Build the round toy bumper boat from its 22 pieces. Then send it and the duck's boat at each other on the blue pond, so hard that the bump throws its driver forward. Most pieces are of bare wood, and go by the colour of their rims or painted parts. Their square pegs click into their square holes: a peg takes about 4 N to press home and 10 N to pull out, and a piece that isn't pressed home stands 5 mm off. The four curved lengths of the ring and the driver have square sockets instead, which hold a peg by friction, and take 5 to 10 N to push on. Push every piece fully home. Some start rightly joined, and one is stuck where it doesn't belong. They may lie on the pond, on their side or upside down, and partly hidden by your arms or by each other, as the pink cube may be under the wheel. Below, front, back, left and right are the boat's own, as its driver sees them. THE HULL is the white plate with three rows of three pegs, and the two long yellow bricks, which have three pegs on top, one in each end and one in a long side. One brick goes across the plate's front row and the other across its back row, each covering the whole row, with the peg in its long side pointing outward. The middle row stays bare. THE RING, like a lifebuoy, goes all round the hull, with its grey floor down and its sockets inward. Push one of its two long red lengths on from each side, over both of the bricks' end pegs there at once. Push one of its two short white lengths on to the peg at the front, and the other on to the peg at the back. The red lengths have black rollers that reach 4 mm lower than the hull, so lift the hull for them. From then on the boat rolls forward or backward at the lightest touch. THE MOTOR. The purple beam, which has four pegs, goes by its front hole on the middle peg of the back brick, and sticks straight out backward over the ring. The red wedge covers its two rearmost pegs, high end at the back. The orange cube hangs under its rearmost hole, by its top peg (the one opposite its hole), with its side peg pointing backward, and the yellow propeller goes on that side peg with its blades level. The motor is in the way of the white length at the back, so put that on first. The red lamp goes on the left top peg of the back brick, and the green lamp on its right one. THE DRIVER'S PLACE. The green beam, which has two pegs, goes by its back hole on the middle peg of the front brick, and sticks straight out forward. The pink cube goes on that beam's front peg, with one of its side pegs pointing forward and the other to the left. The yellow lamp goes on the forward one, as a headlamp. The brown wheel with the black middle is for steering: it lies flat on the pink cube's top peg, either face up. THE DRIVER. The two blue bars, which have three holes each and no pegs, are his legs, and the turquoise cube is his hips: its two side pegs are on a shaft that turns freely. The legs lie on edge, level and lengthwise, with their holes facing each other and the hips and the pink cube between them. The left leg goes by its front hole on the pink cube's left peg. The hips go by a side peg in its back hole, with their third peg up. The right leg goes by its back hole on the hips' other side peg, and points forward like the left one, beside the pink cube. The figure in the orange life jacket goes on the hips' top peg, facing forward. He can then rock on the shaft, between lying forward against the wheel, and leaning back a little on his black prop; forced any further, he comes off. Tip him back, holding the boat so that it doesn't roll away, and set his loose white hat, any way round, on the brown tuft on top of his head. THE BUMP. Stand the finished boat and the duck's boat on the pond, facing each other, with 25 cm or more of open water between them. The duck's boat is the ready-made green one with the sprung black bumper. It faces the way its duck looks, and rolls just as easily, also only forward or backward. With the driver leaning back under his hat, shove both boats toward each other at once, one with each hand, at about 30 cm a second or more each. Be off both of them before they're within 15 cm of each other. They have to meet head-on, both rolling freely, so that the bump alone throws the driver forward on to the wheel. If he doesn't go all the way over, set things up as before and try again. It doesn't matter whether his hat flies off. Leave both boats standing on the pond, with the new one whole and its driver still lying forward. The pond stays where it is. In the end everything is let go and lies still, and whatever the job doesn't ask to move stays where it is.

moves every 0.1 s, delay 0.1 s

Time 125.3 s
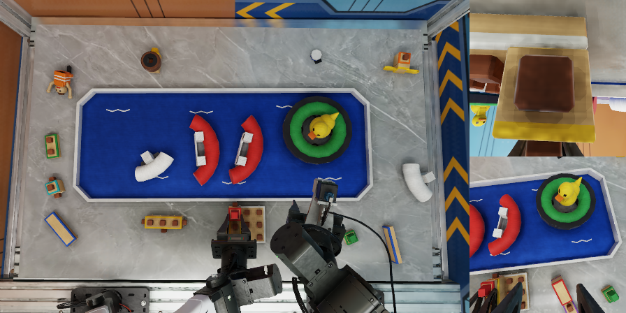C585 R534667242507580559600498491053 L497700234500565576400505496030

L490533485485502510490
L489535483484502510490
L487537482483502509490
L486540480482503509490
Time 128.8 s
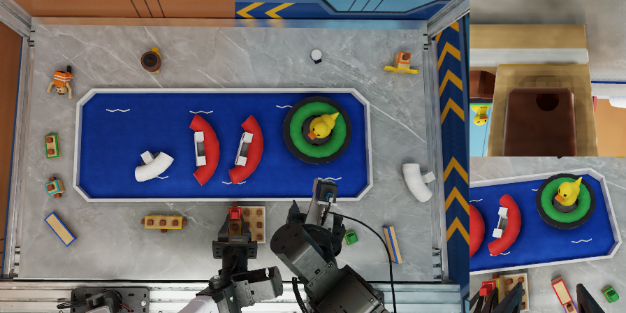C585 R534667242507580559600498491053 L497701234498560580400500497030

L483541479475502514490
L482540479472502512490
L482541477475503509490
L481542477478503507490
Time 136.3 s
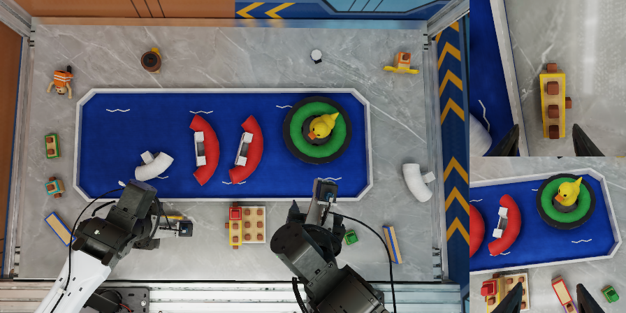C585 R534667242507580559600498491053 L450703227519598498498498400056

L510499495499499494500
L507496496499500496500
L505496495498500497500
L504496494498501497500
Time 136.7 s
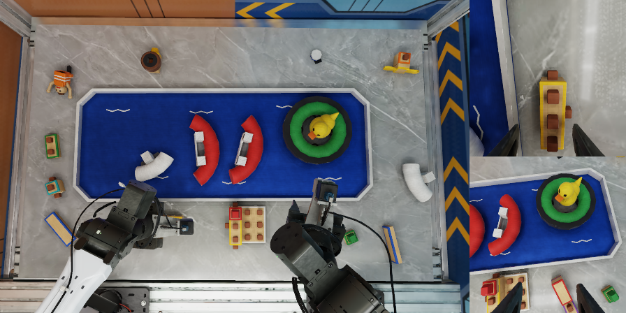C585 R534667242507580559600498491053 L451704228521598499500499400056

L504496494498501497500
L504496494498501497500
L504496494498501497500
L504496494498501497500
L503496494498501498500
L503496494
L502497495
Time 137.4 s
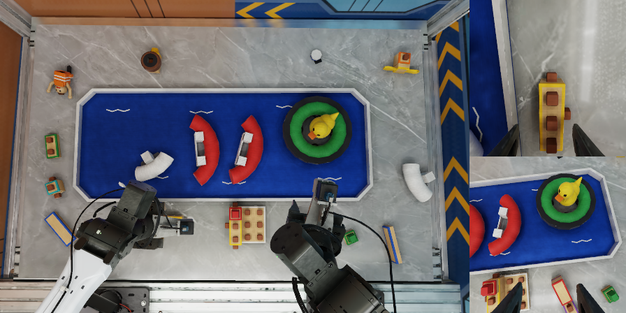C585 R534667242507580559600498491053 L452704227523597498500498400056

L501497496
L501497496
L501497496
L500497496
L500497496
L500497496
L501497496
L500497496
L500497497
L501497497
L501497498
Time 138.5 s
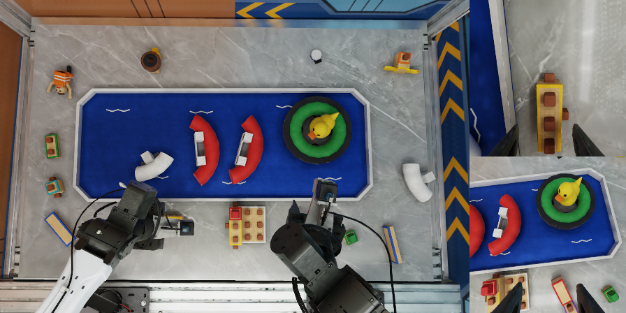C585 R534667242507580559600498491053 L452704227523597497500497400056

L501497498
L501497498
L501497498
L501497498
L501497498
L501497499
L500498500
hold
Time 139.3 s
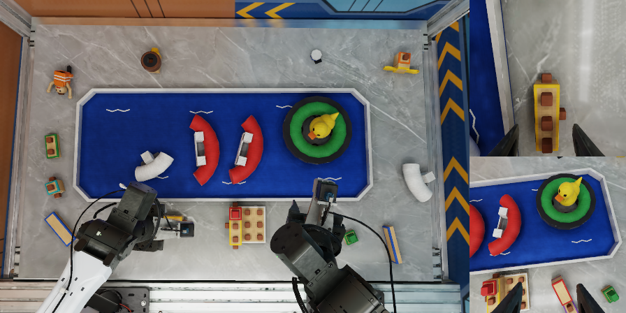C585 R534667242507580559600498491053 L452703226523597497499497400056

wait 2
L504506500500500499500
L507513498499500498500
L508519497
L507525496
L504521498
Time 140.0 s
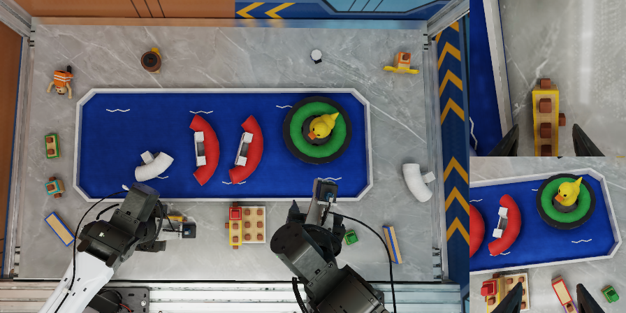C585 R534667242507580559600498491053 L454705225525597497499497400056

L503520500
L503519502499499501500
L502520500
L501519499
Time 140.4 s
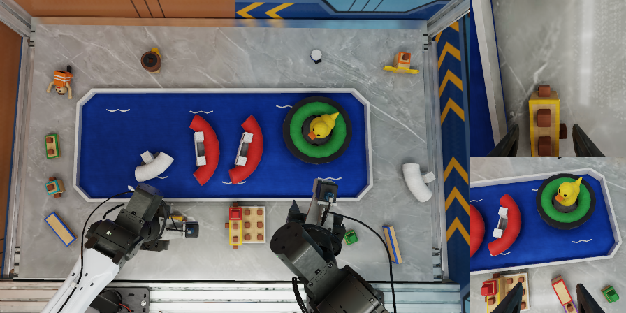C585 R534667242507580559600498491053 L455709226525597497499497400056

L500518499499500502500
L500518499
L500516498
L498512499500499502500
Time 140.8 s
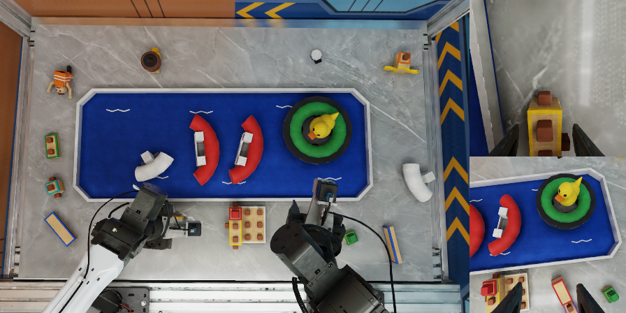C585 R534667242507580559600498491053 L456712226525597496498497400056

L497507501
L496507501
L496507500
L496507501
L496507501
L496507501
L496507500
L496507500
L496507500
L496507499
L496507499
L496507499
L495507499
L495507499
L495507499
L496507499
L496507499
L496506499
L496506499
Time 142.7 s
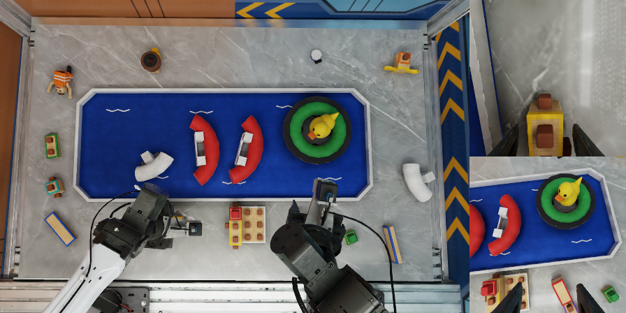C585 R534667242507580559600498491053 L456713226525597497498497400056

L496506499
L496506499
L496506499
L496506499
L497505499
L498502499
hold
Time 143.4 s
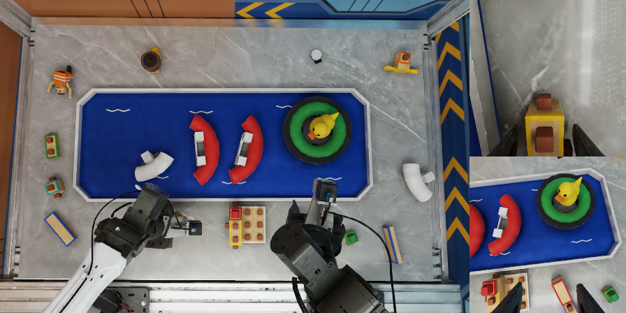C585 R534667242507580559600498491053 L455714226524597496499497400056

hold
hold
L500500500500500500460
L500500500500500500460
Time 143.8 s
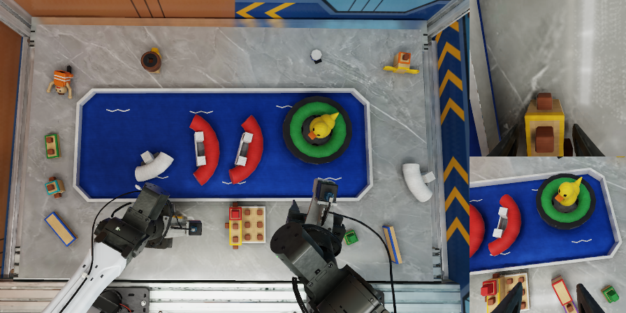C585 R534667242507580559600498491053 L455714226523597496499497400048

L500500500500500500461
L500500500500500500470
L500500500500500500470
L500500500500500500470
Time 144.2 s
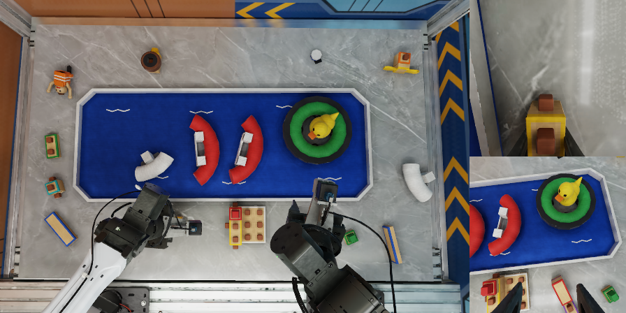C585 R534666242507580559600498491053 L455714226523597497499497400031

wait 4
R509492500500504501500 L501489501
R518484501500507501500 L502478501500499501490
R530473500500511501500 L509465506498492504490
R538466497500513500500 L518455513497485505490
R541466492499513500500 L530448518497473506490
R542469487498512499500 L534450517495464508490
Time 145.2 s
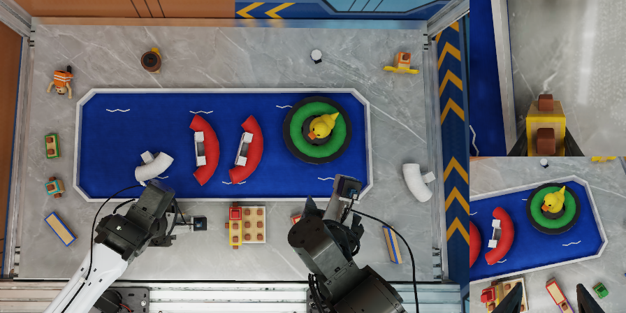C585 R543657244513579559598500479053 L461702230521598499509497400031

R536477486497510499500 L538457512494455509490
R528484485497508498500 L539460509494449509490
R516494489496504498500 L542467505496445507490
R507500492497501498500 L544473504499443506490
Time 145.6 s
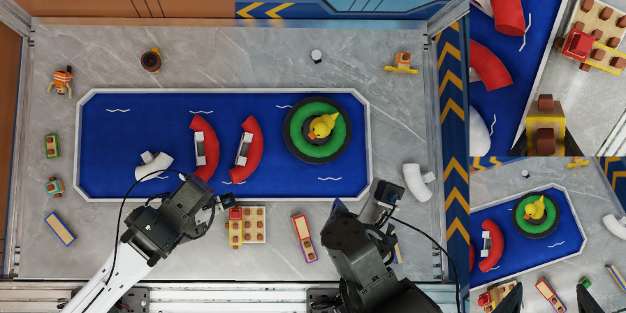C585 R552651242519580557596499471053 L478689235516599504548496412031

R503501495 L546482500501441503490
R502500497 L548489498503440501490
R502500497 L552500497505440497490
R503500497 L557507497507441493490
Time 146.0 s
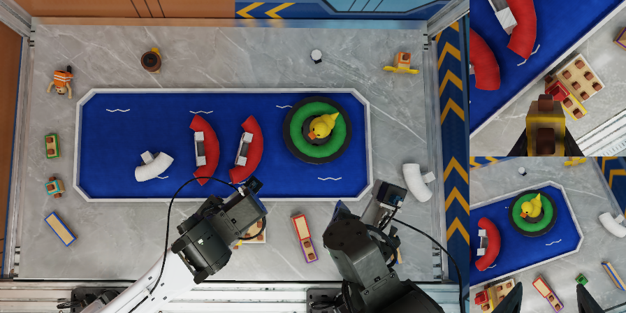C585 R552651241519580556595498470053 L495685233511599510581497442031

R503500497 L550525494508446492490
R502500497 L543537494508452492490
R502500497 L527541498508463493490
R502500497 L515542503507473494490
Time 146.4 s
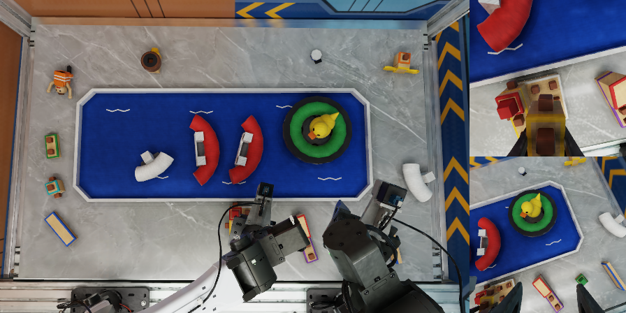C585 R552651241519581556595498470053 L513697227508598519599494488031

R503500497 L507533506506483495490
R503500497 L506523509506490496490
R503500497 L507508511505494496490
R502500497 L505499511504497497490
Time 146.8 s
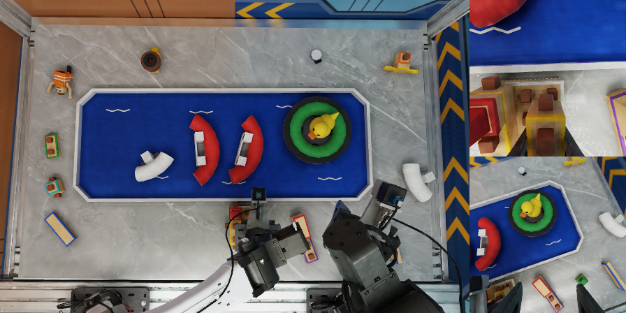C585 R552651241519580556595498470053 L513706226507598521600492500031

R502500497 L503496510504498498490
R502500498 L501497508503499499490
R502500498 L500497507503499500490
R502500498 L499497507503499500490
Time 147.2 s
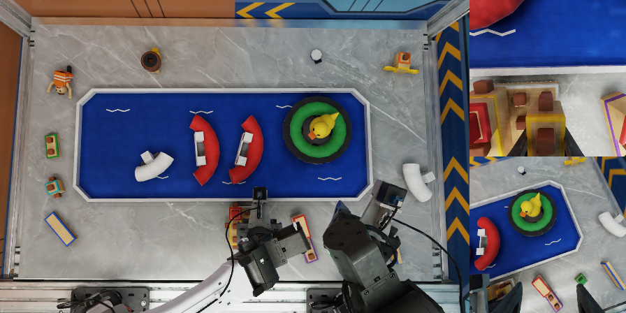C585 R552651241519581556595498470053 L514706227510597522599490501031

R502500498 L499497506503499500490
R502499498 L499497506503499500490
R502499498 L499497506503499500490
R502500498 L499497506503499501490
R502499498 L498497506503499501490
R501499498 L498497506
R501499498 L498497506
R501499498 L498497506
R502499499 L498497506503499501490
R502499499 L499498506
R502499499 L499498505
L500498504
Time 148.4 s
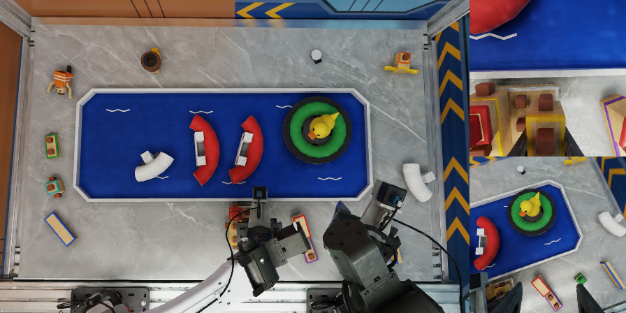C585 R552651241520581556595497470053 L514706228509597524600490501031

L501498503
L501498502
L501498502
L501498502
L501498502
L501498502
L501498502
L501498502
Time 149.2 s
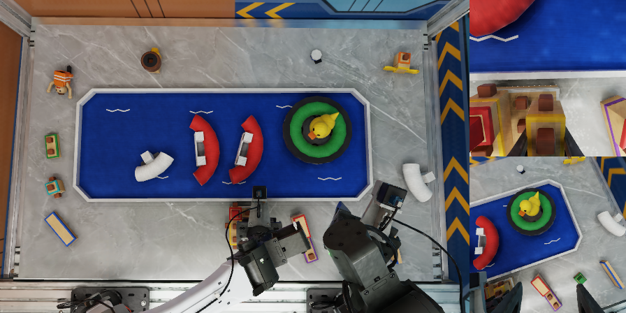C585 R553651241520581555595497470053 L514705228509597524600490502031

L501498502
L502498502
L502498501
L502498501
L502499501
hold
L500498503501499499490
L499498506502498499490
L498498506502498499490
L499499502501499499490
L501500497500501500490
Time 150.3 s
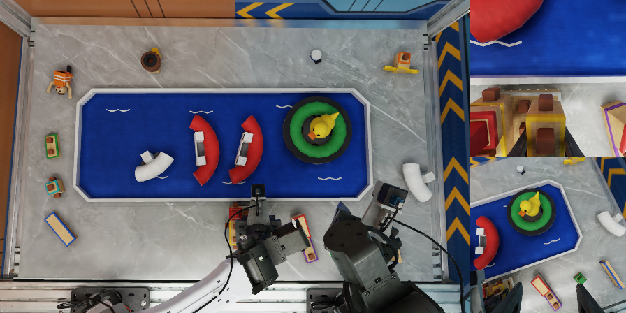C585 R553651241520581555595497470053 L513705230508596526599491503031

L502501496
L502501496
L501501496
L501501497
L501501497
L501501497
L501500497
L501501497
L501500497
L501500498
L501501498
L501501497
L501500498
L501500498
L501501497
L501501498
L501500498
L501501498
L501501498
L501500497
L501501497
L500500498
L500501498
L501500498
L501500497
L502501496499502499490
L504501494499503499490
L503504494499503499490
L503507493
L502508493
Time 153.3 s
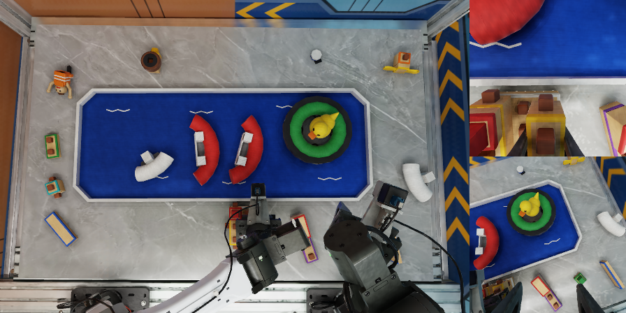C585 R553651241520581556595497470053 L514705230509596526599490503031

L501510493498502501490
L502510494498502501490
L501512493498502501490
L500514492497503502490
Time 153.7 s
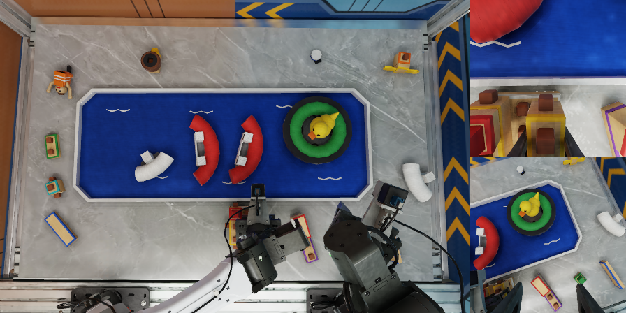C585 R553651241520581556595497470053 L514706230509596526599490503031

L498515490496503503490
L499513493497502502490
L501510496
L502509498499502501490
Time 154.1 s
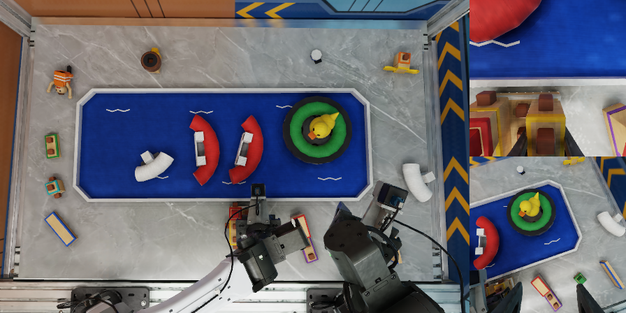C585 R553651241520581556595497470053 L514707230509596526599490503031

L503507500499501500490
L503507501
L505507503500501500490
L507506505501501499490
L506506506
L506506506501500499490
L507504507502500498490
L507501508502500498490
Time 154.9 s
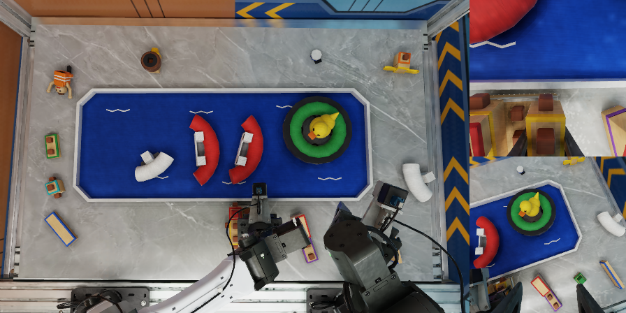C585 R553651241520581556595497470053 L515708230509596526599490503031

L508500509502500497490
L508500506502500497490
L506500502501501498490
L506500501
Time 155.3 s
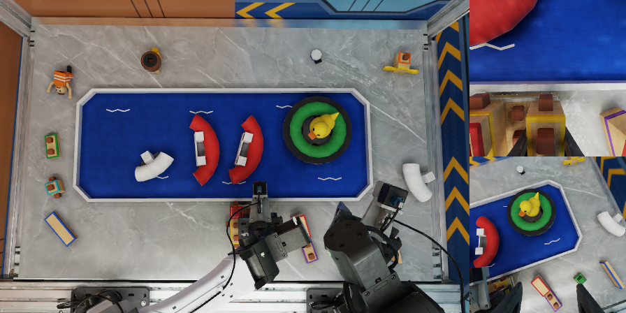C585 R553651241520581556595497470053 L515708231510596527599489503031

L506501501
L506501501
L506501501
L506501501
L506501501
L505500502
L505500502
L505500502
L505501501
L505500501
L504501501
L504501502
L504500502
L504500502
L505501501
L505501501
L505500501
L504500502
L504501502
L504500502
L504500501
L505500501
L505500501
L504501502
L502504500499500500490
L500507499498500502490
L499511497497501504490
L496514495496501506490
L495516494495501507490
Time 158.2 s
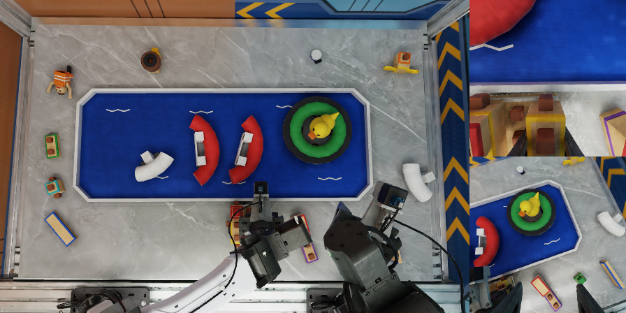C585 R553651241520581556595497470053 L516708231508596526599490503031

L492519493494501508490
L492519493495501507490
L491522491494501508490
L489526490493501509490
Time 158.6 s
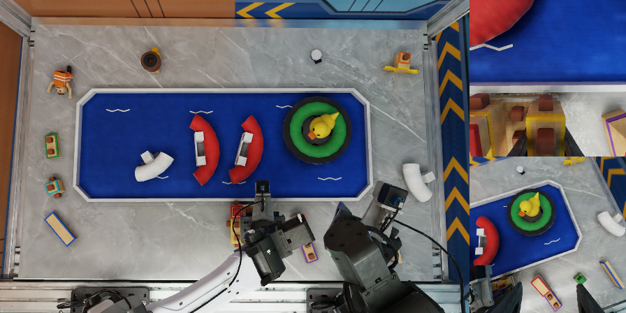C585 R553651241520581556595497470053 L516709231506597525600493503031

L488530490492501511490
L487533489492501512490
L486534488492501512490
L484537487492501512490
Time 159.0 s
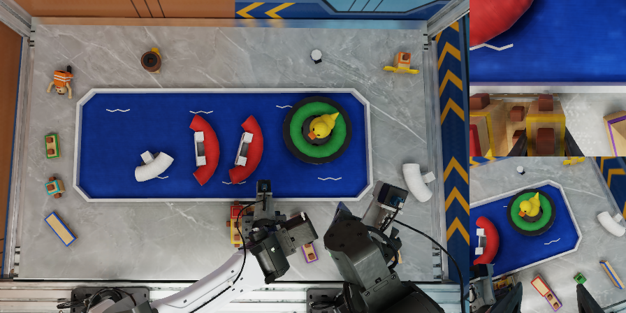C585 R553651241520581556595497470053 L516709231503597523600496503031

L482540486491501512490
L480543485491501512490
L478545484490501513490
L476546482490500514490
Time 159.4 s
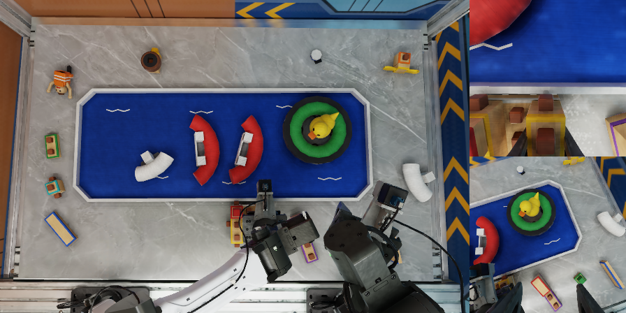C585 R553651241520581556595497470053 L516710231501597523600498503031

L474546480489500514490
L472550480488500515490
L471552479487500516490
L469555477487501517490
L467558475486501518490
L465561474485500519490
L465561474485500519490
L465560474485500519490
L500500500500500500490
hold
L499502499
L498503498
L497501497
L496499496499501502490
L495498495
L495497494498501502490
L495497495498500502523
L496497495498500502523
L496497495498500502521
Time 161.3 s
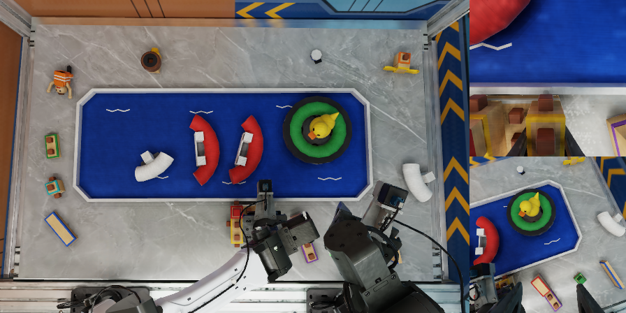C585 R553651241520581556595497470053 L516710231502597523600498503052

L495498495
L493500494498501503500
L492500493498501503500
L492500493498501503500
R506509495497506503500 L494491491498500503500
R512518490495511505500 L495480488499500502500
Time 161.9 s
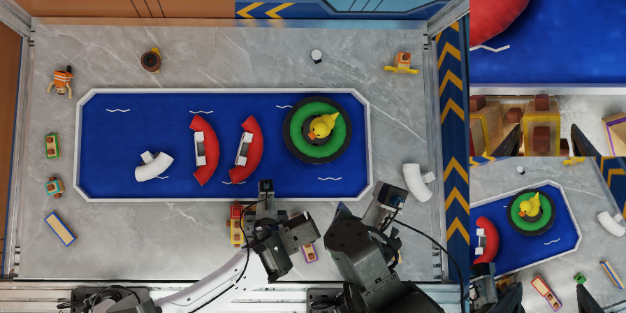C585 R553651241520581555595497469053 L517709231502597524600497503053

R518534486492519509500 L495468486
R519547482490524512500 L494460486
R519558477489529514500 L484449491498502502500
R517563475490531515500 L474441496497503503500
